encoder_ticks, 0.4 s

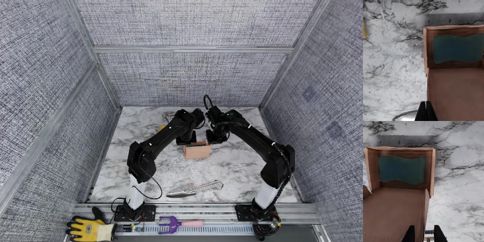R joints 32 104 98 -73 -3 26, 313 -94 164, 12 14 -98, 11 -99 -13, 21. L joints -42 115 113 -84 -5 -45, 305 50 165, 13 1 -99, 5 -100 -1, 1. Camera -124 72 881, 64 0 -77, 0 -100 0
2413,3229,3162,1215,2010,2345,21,1572,3355,3336,1096,1988,1537,1

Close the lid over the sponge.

2426,3230,3172,1199,2028,2319,5,1572,3355,3336,1096,1988,1537,0
